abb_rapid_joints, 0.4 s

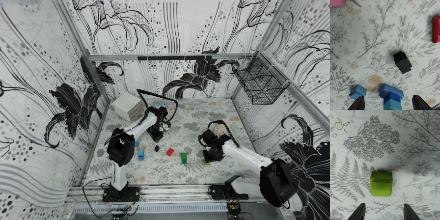R joints 28 74 42 -59 0 19, 167 -221 63, -1 -1 -100, 13 -99 1, 48. L joints -33 112 95 -79 1 25, 298 122 114, -7 7 -99, -84 -54 2, 54. Camera -119 54 906, 64 0 -77, -2 -100 -1
T_ROB_R: MoveAbsJ [27.7,74.5,42.4,-59.1,0.3,19.2], vmax, fine, tool0;
T_ROB_R: g_MoveTo 47.9;
T_ROB_L: MoveAbsJ [-32.6,112.4,94.9,-78.6,0.5,24.8], vmax, fine, tool0;
T_ROB_L: g_MoveTo 54.0;

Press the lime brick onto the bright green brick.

T_ROB_R: MoveAbsJ [28.4,75.4,40.5,-55.9,0.0,20.7], vmax, fine, tool0;
T_ROB_R: g_MoveTo 47.8;
T_ROB_L: MoveAbsJ [-32.6,109.0,93.0,-75.2,2.2,26.5], vmax, fine, tool0;
T_ROB_L: g_MoveTo 54.4;
